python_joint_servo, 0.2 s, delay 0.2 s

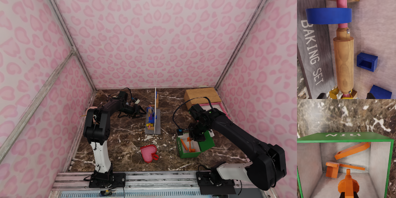R joints 25 76 62 -72 -9 -67, 187 -185 138, -3 17 -99, 100 4 -3, 6. L joints -9 115 80 -43 55 -13, 377 104 110, 0 -83 -56, -5 -56 82, 45. Camera -114 59 873, 64 1 -77, -1 -100 -2
right.servo_j([0.445, 1.327, 1.080, -1.263, -0.157, -1.165])
right.gripper.move(0.006)
left.servo_j([-0.159, 2.006, 1.400, -0.743, 0.952, -0.222])
left.gripper.move(0.045)

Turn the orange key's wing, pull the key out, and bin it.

right.servo_j([0.460, 1.308, 0.989, -1.176, -0.149, -1.165])
right.gripper.move(0.000)
left.servo_j([-0.149, 2.046, 1.358, -0.732, 1.067, -0.189])
left.gripper.move(0.046)
